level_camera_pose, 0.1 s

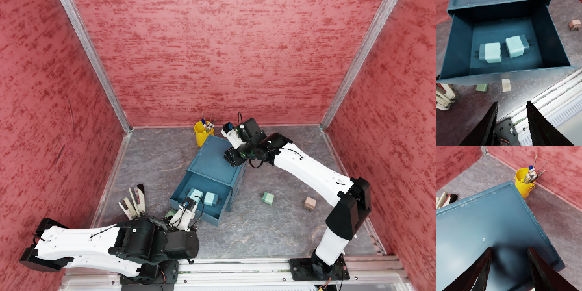R 51 645 503, -41 77 49, 76 -1 65, 54. L -101 681 237, 29 75 59, 88 3 -48, 42. Camera 880, 0 76 65, 100 0 0
R513661376459577549576499565054 L475670309529575559588503452042

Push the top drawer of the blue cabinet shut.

R515668375464582544576499565054 L477670319528569567593499462042
